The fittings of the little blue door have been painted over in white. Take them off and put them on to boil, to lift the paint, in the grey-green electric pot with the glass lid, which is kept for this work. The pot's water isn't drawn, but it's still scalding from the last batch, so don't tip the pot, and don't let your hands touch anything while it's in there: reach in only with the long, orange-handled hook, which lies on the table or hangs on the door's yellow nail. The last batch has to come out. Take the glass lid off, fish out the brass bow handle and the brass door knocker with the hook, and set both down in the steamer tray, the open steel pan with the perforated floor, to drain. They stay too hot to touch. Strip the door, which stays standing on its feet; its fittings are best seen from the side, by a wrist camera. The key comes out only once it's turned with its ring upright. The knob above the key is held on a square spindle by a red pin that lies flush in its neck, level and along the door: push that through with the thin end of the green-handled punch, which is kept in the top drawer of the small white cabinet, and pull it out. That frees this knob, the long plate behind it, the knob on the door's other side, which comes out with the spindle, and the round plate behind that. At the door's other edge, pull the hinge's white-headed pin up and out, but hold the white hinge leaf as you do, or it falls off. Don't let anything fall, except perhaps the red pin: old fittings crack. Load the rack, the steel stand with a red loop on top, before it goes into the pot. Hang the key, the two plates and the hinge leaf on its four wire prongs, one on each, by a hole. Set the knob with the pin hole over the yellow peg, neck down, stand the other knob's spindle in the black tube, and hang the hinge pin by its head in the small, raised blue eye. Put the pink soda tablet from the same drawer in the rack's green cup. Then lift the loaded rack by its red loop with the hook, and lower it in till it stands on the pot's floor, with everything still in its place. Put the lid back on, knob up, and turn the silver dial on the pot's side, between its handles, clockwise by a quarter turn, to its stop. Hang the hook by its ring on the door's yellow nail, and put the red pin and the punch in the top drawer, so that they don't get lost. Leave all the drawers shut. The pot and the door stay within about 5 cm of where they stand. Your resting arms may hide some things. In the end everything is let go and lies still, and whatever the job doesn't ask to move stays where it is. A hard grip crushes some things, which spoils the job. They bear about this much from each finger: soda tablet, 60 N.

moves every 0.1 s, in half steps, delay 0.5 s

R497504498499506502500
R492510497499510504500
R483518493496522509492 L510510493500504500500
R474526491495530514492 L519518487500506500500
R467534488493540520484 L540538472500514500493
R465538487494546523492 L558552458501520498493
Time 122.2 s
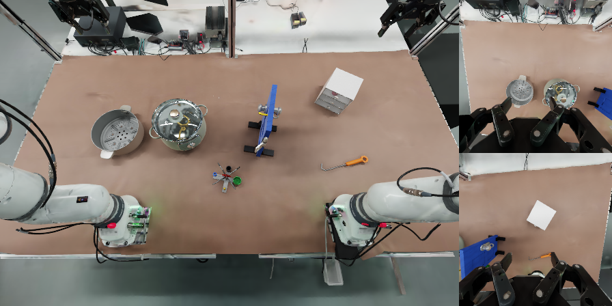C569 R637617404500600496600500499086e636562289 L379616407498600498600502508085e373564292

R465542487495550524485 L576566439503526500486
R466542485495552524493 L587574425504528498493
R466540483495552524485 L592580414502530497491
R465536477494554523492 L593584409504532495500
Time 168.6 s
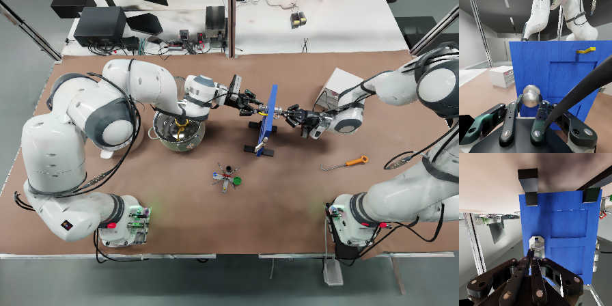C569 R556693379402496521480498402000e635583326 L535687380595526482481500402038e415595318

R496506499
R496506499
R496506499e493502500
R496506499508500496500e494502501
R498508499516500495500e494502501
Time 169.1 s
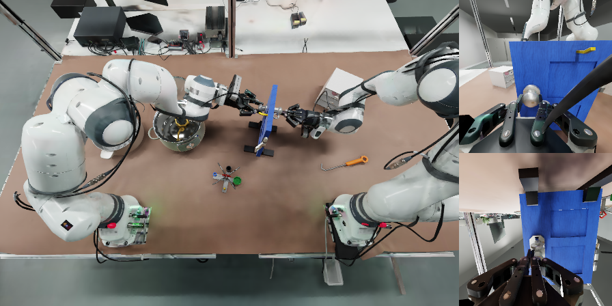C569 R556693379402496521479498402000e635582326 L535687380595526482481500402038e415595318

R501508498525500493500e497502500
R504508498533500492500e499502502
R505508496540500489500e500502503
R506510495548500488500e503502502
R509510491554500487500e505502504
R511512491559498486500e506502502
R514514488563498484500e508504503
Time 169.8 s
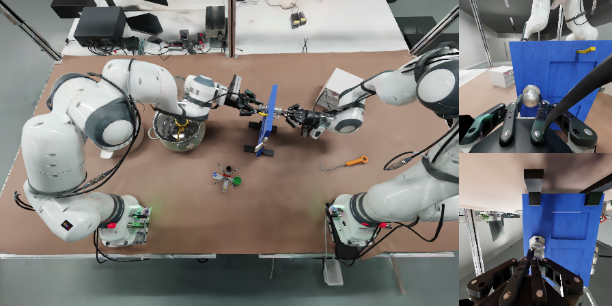C569 R556693379402496521479506402000e634582326 L535687380595526482481500402038e415595318

R515514486566498484500e509504504
R516514485569496483500e511504505
R516514485572496483500e512504504
R518514486572496483500e514504505
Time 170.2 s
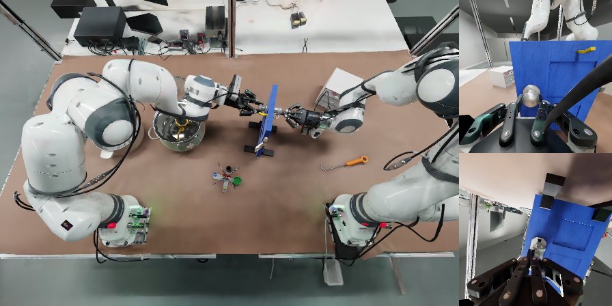C569 R557693379402497521479530407000e634582326 L535687380595526482481500402038e415595318

R518514486572496483500e514504505
R519514484569494483500e515504506
R519514484568494485500e515506506
R519514487565494485500e515506506
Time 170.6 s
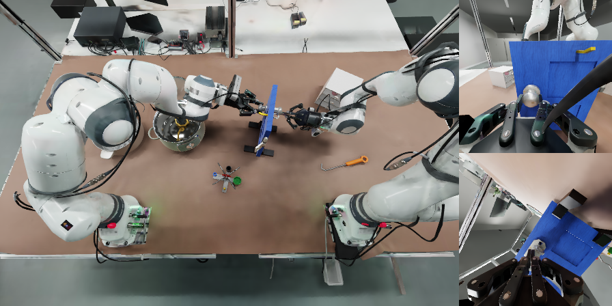C569 R558694378402497522481561423000e635582326 L535687380595526482481500402038e415595318

R518514486562494486500e514506505
R517514487557496487500e513506507
R515514486553496489500e513506507
R513514485547494490500e513506507
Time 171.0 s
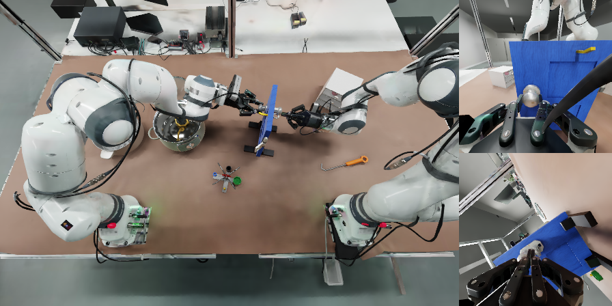C569 R560695377402498521488586450000e635582326 L535687380595526482481500402038e415595318

R512512487539494491500e513506507
R511512488530494492500e511506505
R510512490521494495500e510506507
R509512491512496497500e510506507
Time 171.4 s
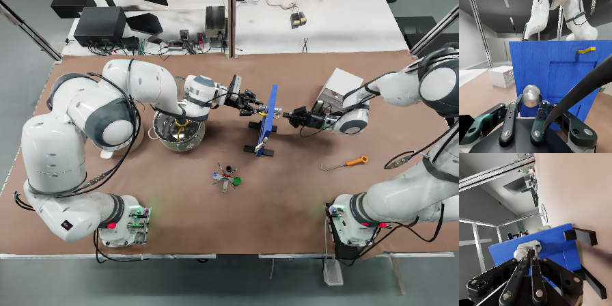C569 R562695377402498520494598479000e636582326 L535687380595526482481500402038e415595318

R509510491508496496500
R507510490507496497500
R507510490504496498500
R507510490504496498500
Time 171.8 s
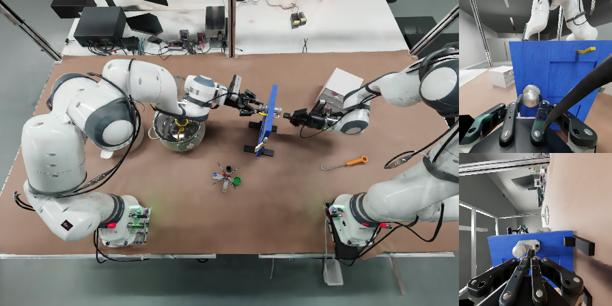C569 R563696376402499520498600497000e637582326 L535687380595526482481500402038e415595318

R507510490504496498500
R506510492504496498500
R506510492504496498500
R506510492504496498500
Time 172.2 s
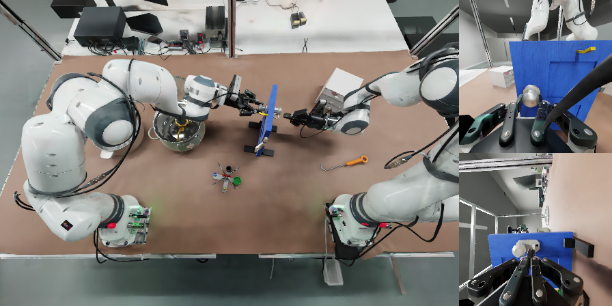C569 R563696376402499519499600500000e637582326 L535687380595526482481500402038e415595318

R503512490502498497516
R498512489504500495516
R493512490502500494520
R486512492502502494508
R478510499501502496506
R473508503
R471508506
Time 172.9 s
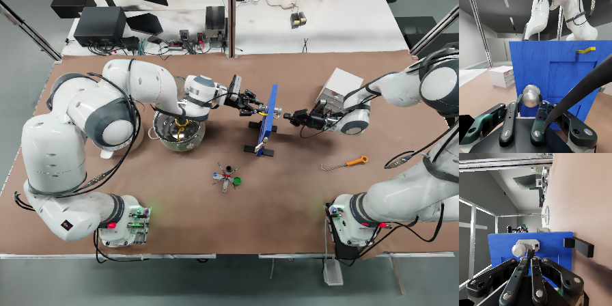C569 R563696376402499519499600501008e637582326 L535687380595526482481500402038e415595318

R471508506
R471508509
R473508510
R473510510
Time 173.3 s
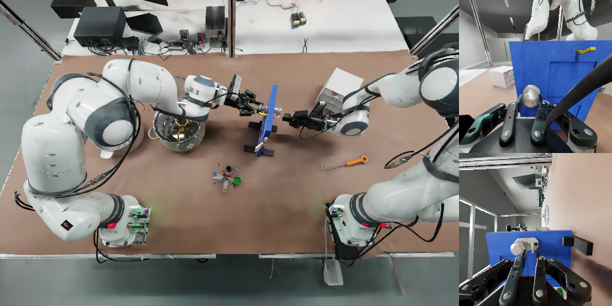C569 R562696375402499519499600501022e637582326 L535687380595526482481500402038e415595318

R473508513
R473508513
R472508514
R477508515
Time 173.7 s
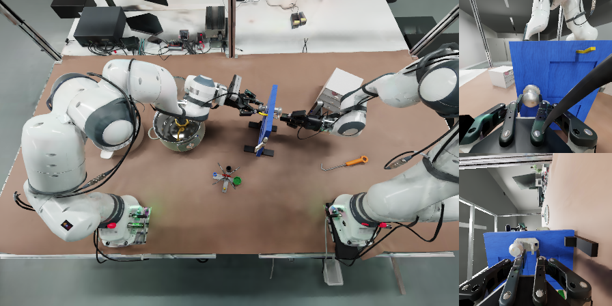C569 R559696374402499520499600500022e636582326 L535687380595526482481500402038e415595318

R482510514
R486510512
R488510513
R488510513
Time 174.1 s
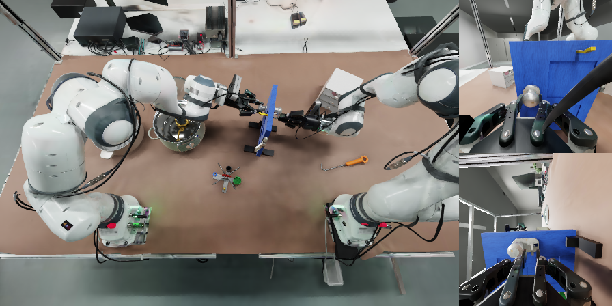C569 R557696374402499520499600500022e635582326 L535687380595526482481500402038e415595318

R488510513
R488510513
R488510513
R489508509
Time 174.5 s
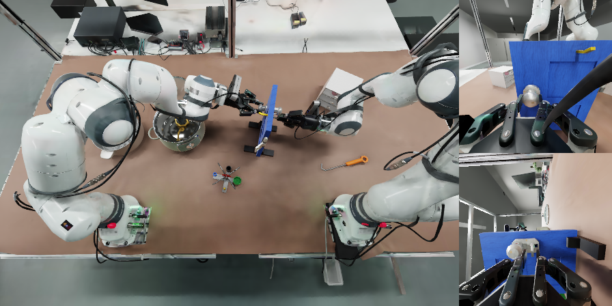C569 R556696375402499520499600500022e634582326 L535687380595526482481500402038e415595318

R493506507
R498506503
R499506502
R502506501
R500506500
R500502500500500500493
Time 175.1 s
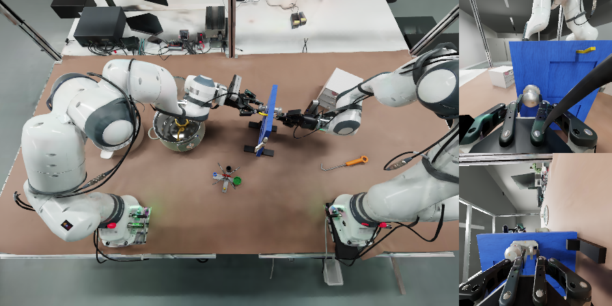C569 R554697376402501520501600501022e634582325 L535687380595526482481500402038e415595318

R500500500500500500493
R500496500500500500487
R500494500500500500493
R500494500500500500485
R502494501500500500491
R502496501500500500492
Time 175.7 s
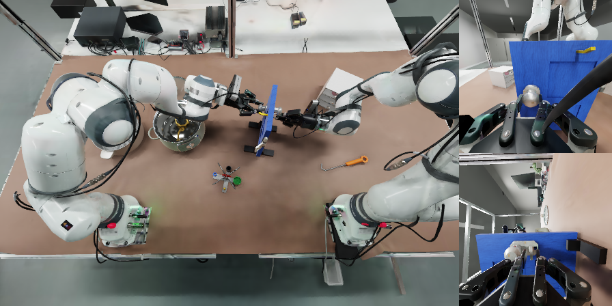C569 R554697376402501520501600501019e634582325 L535687380595526482481500402038e415595318

R502498501500500500494
R502498501500500500494
R502498501500500500494
hold
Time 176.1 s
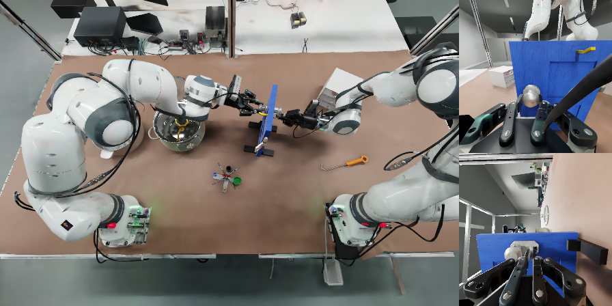C569 R554697376402501520501600501007e634582325 L535687380595526482481500402038e415595318

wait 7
R502498501494500501494
R502498501489500502494
R502498501478500504494
R502498501469500505494
R502498501460500508494
R503500500454500509494
R503500500451500509494
R503500500450500511494
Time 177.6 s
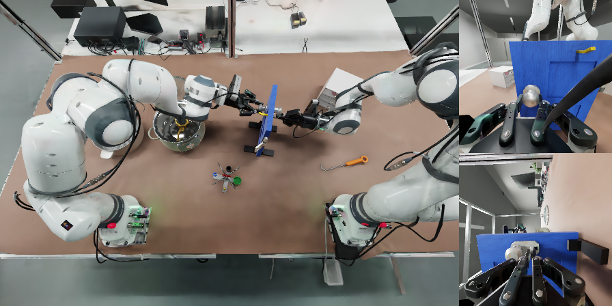C569 R554696376402501520501600499006e634582325 L535687380595526482481500402038e415595318

R503500500449500510494
R503500500449500510494
R503500500449500510494
R504500501449500510494
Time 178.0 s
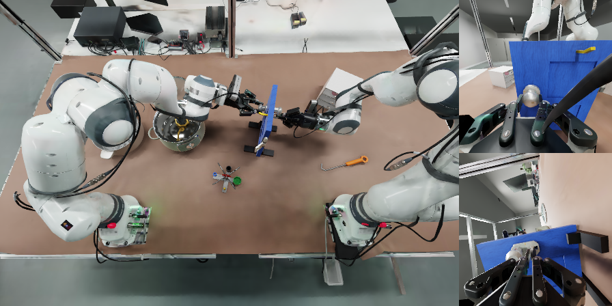C569 R554696376402501520497598481006e634582325 L535687380595526482481500402038e415595318

R504500501449500510494
R504500501449500510494
R504500501449500510494
R504502501449500510494
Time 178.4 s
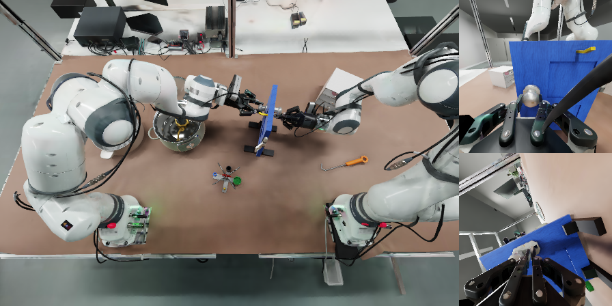C569 R554696376402501520492590457006e634582325 L535687380595526482481500402038e415595318

R504502501447500511494
R504502501447500511494
R504502501450500511494
R504502501450500511495
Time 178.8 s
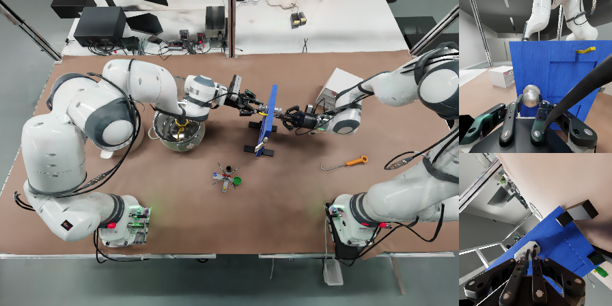C569 R554696376402501520488576436006e634582325 L535687380595526482481500402038e415595318

R504502501447500511495
R504504501447500511495
R504504501447500511495
R506504499449500512495
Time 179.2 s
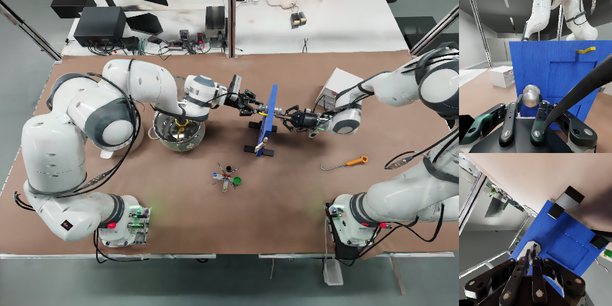C569 R554696376402501520484556419006e635582325 L535687380595526482481500402038e415595318

R506504499452500512495
R506504499456500510495
R506504499464500509495
R506504499470500508495
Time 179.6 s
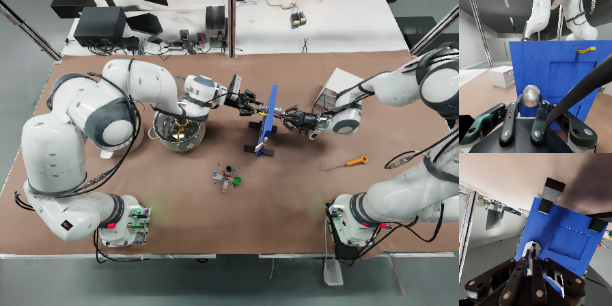C569 R553696376402501520482533408006e635582325 L535687380595526482481500402038e415595318

R506504499481500506495
R506504499486500505495
R506504499492500504495
R506504499492500504495
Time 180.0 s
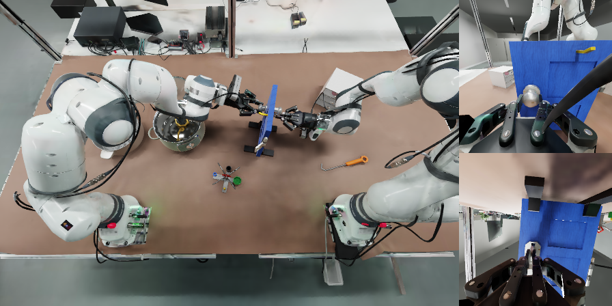C569 R553696376402502520481511403006e635582325 L535687380595526482481500402038e415595318

R506504499493500503495
R506504499493500503495
R506504499495500504495
R506504499495500504495
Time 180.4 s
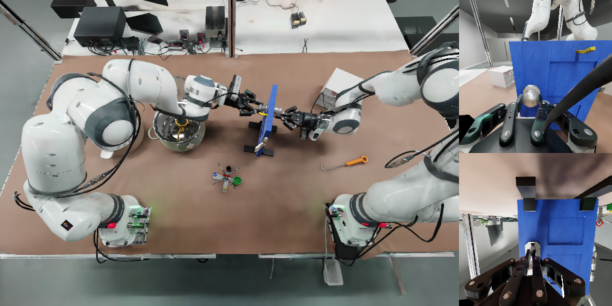C569 R553696376402502520480503402006e635582325 L535687380595526482481500402038e415595318

R506504499495500504495
R506504499495500504495
R506504499495500504495
R506504499
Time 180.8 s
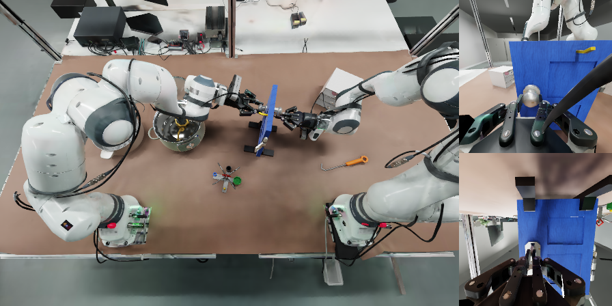C569 R553696376402502520480502402006e636582325 L535687380595526482481500402038e415595318

R506504499
R503504500
R503504500
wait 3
R503502500503500500495
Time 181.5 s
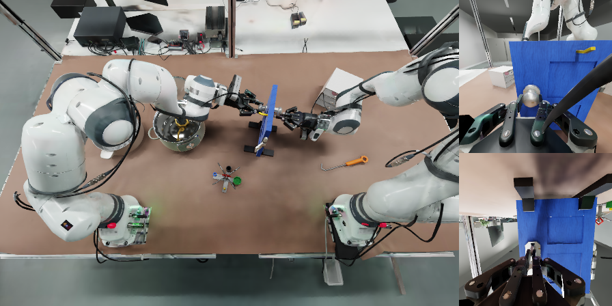C569 R554696376402502520480500402006e636582325 L535687380595526482481500402038e415595318

R506502499506500499495
R511502498508500499495
R514500498508500499495
R515500496503500500495
R515500496499500502495
R517500497493500503495
R518500496489500502495
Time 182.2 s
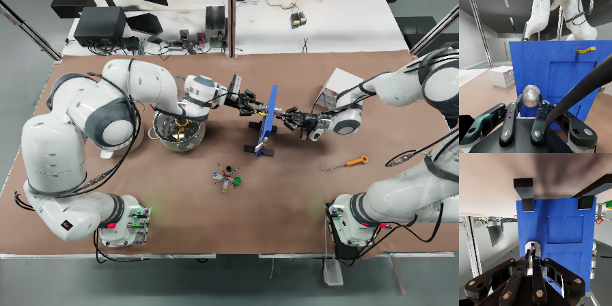C569 R554696376402501520480500402006e637582325 L535687380595526482481500402038e415595318

R519500494493500503495
R521500495
R522500494503500500495
R525500493506500499495
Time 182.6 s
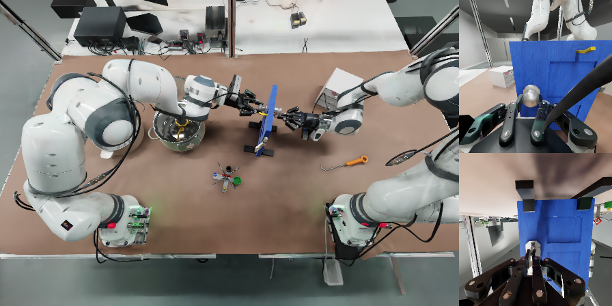C569 R556696376402501520480500402006e638582325 L535687380595526482481500402038e415595318

R527498490507500497495
R525496486507500500495
R521496481507498500495
R516494477507498500495
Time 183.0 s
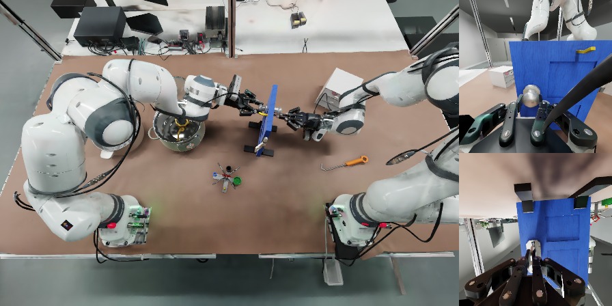C569 R558696376402501520480497402006e639582325 L535687380595526482481500402038e415595318

R514496478506496499495
R514494478506496499495
R515494479506496499495
R510492480506498499495
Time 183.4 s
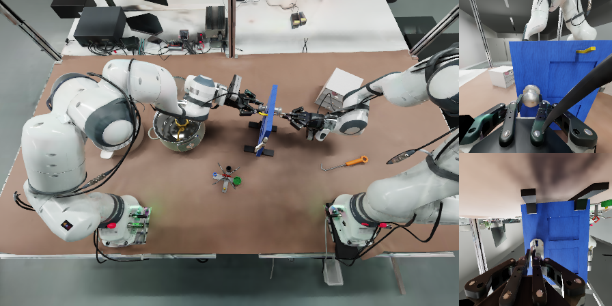C569 R563697377402501521479497402006e640582325 L535687380595526482481500402038e415595318

R504492481506498499495
R498492482506498499495
R497492480506496499495
R496492482506496499495
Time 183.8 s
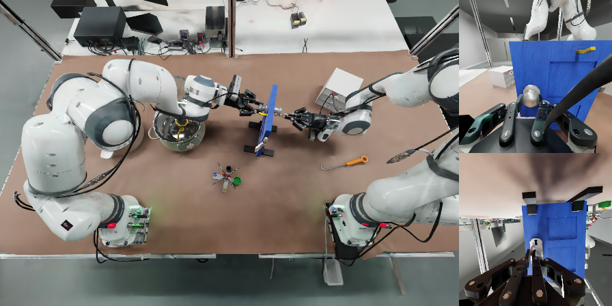C569 R565697376402501521479497402006e642582325 L535687380595526482481500402038e415595318

R496492482506498499495
R496492482506498499495
R496492482506498499495
R497492483506498499495
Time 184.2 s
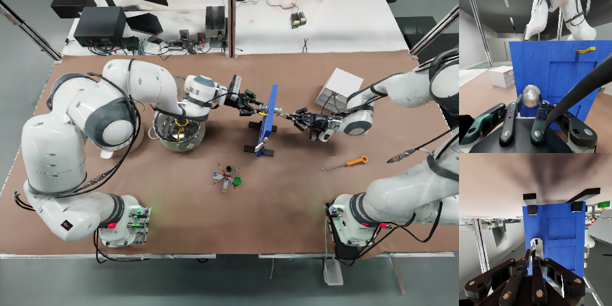C569 R567697376402501521479497402006e642582325 L535687380595526482481500402038e415595318

R497490483507498500495
R497490483507498500495
R497492483506498499495
R497492483507498497495
R497492483507498497495
R497492483507498497495
R497492483507498497495
R497492483507498497495
R496492485
R497492488
R496492492
R496492495
R498490496
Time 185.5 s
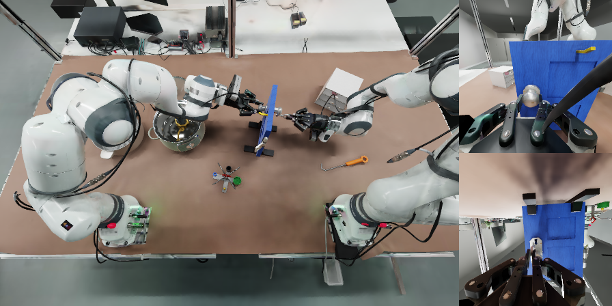C569 R567697375402501521479498402006e642582325 L535687380595526482481500402038e415595318

R498492496
R498494496
R498496499
hold
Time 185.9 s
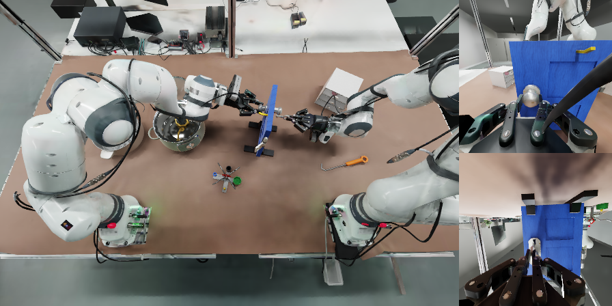C569 R567697374402501521479499402006e642582325 L535687380595526482481500402038e415595318

hold
hold
R502496494502498497495 L498500499500500500518
R501494488506496492495 L498500499500500500518
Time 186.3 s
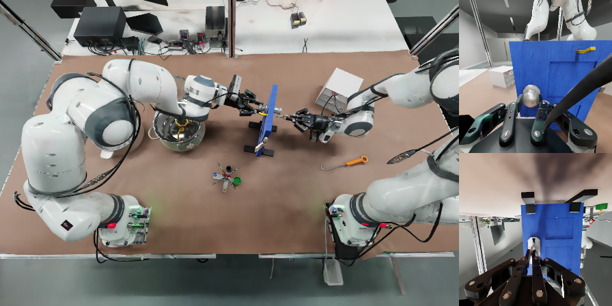C569 R566696374402501520480500402006e641581324 L535687380595526482481500402038e415595318

R505488476515492483495 L487496501500500500518
R506484467520490475495 L476490502500502500512
R510478458526488467495 L468472507
R511474451533486462495 L457456508
R513470445535486459495 L448446507
